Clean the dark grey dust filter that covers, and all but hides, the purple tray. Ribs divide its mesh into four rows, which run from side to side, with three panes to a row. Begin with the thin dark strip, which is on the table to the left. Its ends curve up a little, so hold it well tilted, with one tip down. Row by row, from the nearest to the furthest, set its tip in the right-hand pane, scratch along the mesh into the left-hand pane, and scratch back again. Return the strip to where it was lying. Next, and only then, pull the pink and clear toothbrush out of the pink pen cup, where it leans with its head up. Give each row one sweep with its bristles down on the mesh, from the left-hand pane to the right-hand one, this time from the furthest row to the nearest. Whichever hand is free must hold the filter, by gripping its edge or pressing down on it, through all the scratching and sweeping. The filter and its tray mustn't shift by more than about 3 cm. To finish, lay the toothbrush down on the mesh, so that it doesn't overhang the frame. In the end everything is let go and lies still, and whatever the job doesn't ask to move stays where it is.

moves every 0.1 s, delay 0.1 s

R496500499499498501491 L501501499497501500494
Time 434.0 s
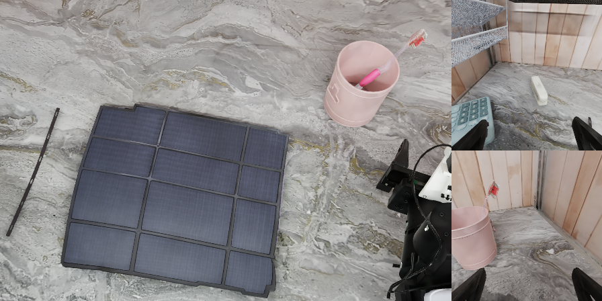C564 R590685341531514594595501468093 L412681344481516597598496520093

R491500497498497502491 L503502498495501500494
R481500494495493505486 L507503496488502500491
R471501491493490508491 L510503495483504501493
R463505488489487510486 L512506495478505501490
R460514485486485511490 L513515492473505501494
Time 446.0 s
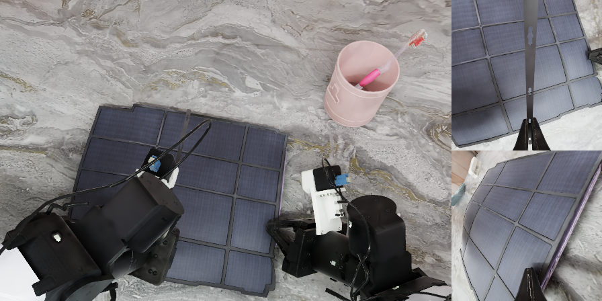C564 R531705320435554553574558532000 L492688310530586542591488460004

R503505498 L534482511518493488496
R503505498 L534483510518493488496
R503505498 L538481509518494487496
R503505498 L544482507520494487496
R503505498 L535482506516495488496
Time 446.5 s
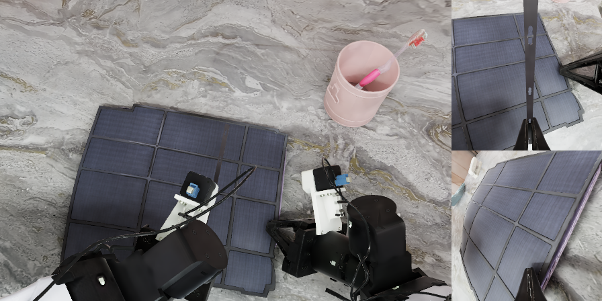C564 R531705320435554553574558532000 L506690308536575555590488458004

R503505498 L530482508515494488496
R503505498 L527481509514494488496
R503505498 L526484508514494489496
R503505498 L525485505512496490496
R503505498 L518486507510495490496
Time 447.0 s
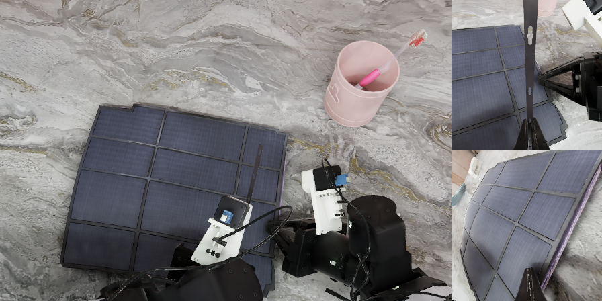C564 R531705320435554553574558532000 L517692306540566564589488455004

R503505498 L512486509508495491496
R503505498 L508488509507495492496
R503505498 L507490508506496493496
R503505498 L507491507506496493496
R503505498 L506492506505496494496
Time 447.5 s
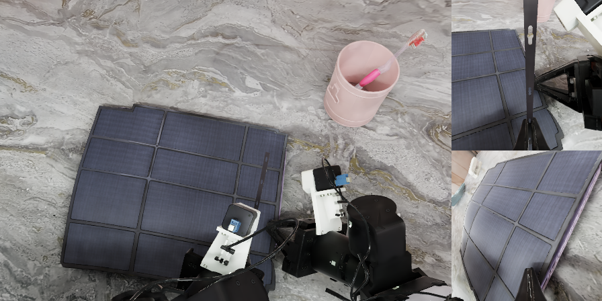C564 R531705320435554553574558532000 L520694307542561567589487456004

R503505498 L505491506505496494496
R503505498 L505488506504497494496
R503505498 L504487506504497495496
R503505499 L504488505504497495496
R503505498 L504488505503497496496
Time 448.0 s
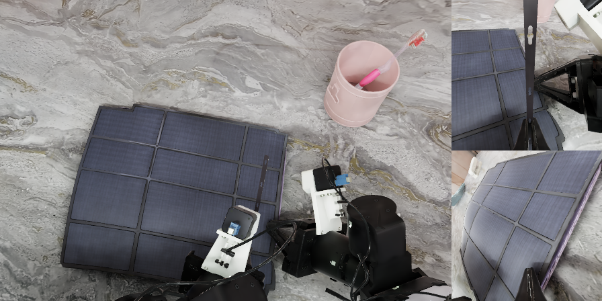C564 R531705320435554553574558532000 L520695307543560568589486456004

R503505498 L503488505503497496496
R503505498 L503488505503497496496
R503505498 L503488505503497496496
R503505498 L503489504503498497496
R503505498 L504491503502498497496
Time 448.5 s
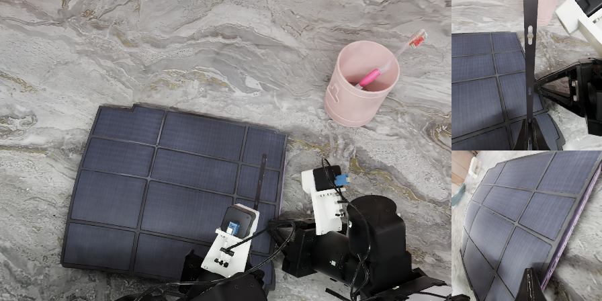C564 R531705320435554553574558532000 L520695308542558570589486457004

R503505498 L504492502
R503505498 L504493501
R503505498 L503495501
R503505498 L502498500
R503505498
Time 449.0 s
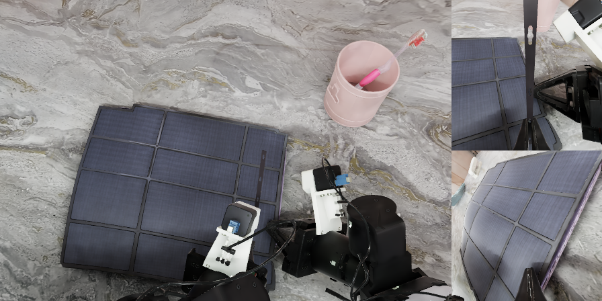C564 R531705320435554553574558532000 L521693308542556571590485458004

R503505498
R503505498
R503505498
R503505498
R503505498 L500503500
R503505498 L500506500
R503505498 L500512501
R503505498 L499519501
R503505498 L495516503500499500496
R503505498 L490509505500498499496
